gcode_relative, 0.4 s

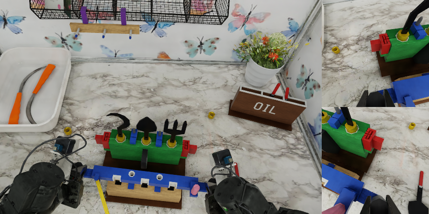R 194 -169 122, 68 20 -70, 28 -96 -1, 22. L 234 154 125, 76 -26 -60, -32 -95 0, 22. Camera 1 -4 698, 59 -7 -80, -3 -100 6

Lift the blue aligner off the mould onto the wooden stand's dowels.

T1 G91 G1 X4.3 Y-0.1 Z-1.1 A-0.5 B-1.3 C-0.1 S0.0
T2 G91 G1 X3.0 Y0.0 Z-1.5 A-0.4 B-1.2 C0.2 S0.0
